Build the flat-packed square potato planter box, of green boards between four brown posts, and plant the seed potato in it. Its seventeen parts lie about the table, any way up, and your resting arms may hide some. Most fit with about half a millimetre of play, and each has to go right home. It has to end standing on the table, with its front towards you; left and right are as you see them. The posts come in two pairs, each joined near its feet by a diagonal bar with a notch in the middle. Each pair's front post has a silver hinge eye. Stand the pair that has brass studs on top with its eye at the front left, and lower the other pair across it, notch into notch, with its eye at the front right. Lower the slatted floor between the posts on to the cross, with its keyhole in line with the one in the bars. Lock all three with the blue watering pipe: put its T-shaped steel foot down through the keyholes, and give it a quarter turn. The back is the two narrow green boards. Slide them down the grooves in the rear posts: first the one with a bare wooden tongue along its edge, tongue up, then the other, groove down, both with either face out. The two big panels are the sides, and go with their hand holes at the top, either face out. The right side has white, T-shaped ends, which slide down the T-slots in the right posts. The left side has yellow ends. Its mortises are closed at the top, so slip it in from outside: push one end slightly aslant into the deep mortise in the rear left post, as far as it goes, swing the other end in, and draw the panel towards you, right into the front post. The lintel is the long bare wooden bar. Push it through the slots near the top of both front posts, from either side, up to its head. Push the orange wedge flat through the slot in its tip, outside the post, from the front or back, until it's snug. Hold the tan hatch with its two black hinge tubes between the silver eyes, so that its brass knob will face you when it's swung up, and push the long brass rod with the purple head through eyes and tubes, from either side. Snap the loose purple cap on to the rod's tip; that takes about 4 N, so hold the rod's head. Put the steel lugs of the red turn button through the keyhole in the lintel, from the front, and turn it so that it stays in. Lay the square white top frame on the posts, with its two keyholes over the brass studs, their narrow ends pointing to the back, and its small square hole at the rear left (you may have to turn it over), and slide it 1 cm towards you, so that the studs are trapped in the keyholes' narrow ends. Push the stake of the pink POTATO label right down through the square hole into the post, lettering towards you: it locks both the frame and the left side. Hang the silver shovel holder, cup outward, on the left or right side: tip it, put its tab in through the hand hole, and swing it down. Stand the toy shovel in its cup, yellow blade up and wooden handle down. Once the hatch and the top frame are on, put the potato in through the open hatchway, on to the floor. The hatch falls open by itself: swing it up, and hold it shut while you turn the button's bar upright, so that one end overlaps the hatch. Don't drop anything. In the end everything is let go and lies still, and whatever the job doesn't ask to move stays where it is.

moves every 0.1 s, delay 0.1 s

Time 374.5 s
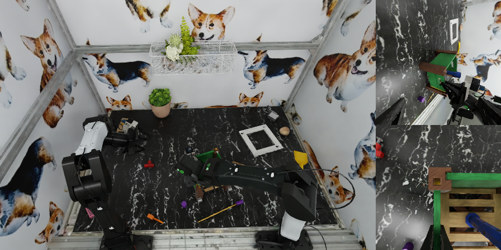C549 R504695345481585550594500535008 L456672369585549518550413505094

R504499491497499499494
R504499491497499499494
R504499491497499499494
R504499491497499499494
R504499491497499499494
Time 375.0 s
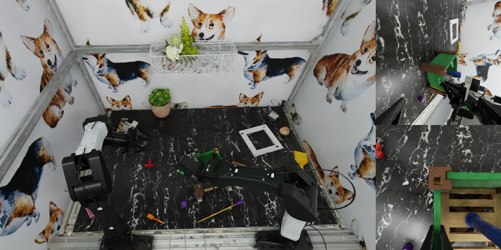C549 R504695345481584550593500536008 L456672369585549518550413505094

R503499492497499499494
R503500494
R502500495
R502500496
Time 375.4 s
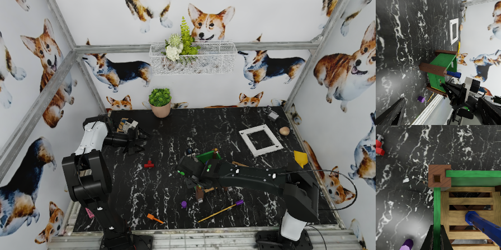C549 R505695343481585549593500536008 L456672369585549518550413505094

R502500497
hold
hold
hold
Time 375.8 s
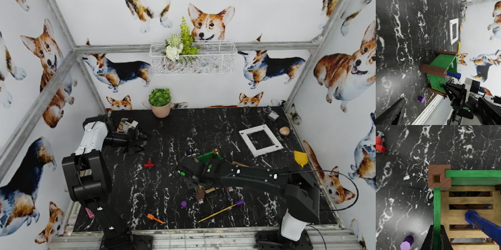C549 R505695342481586548593500537008 L456672369585549518550413505094

hold
R500501500
R500500499499499500494
R500501499
R499501498
R500502499
hold
R501501500
R503501501
R502500500
R502499500
hold
R500499501
